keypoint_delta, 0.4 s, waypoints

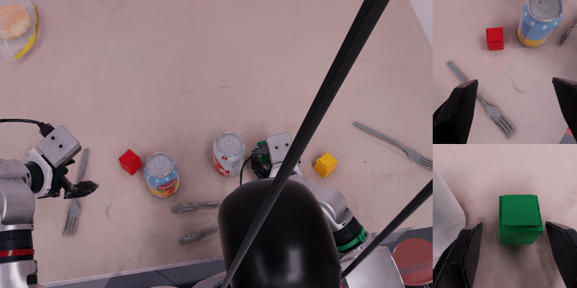R 107 879 470, -25 53 81, 96 0 29, 56. L -239 750 362, 46 77 44, 71 -2 -70, 66. Camera 906, 0 87 49, 100 0 0

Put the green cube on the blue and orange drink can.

R501502503538496513466496491 L500500500497500504503499497
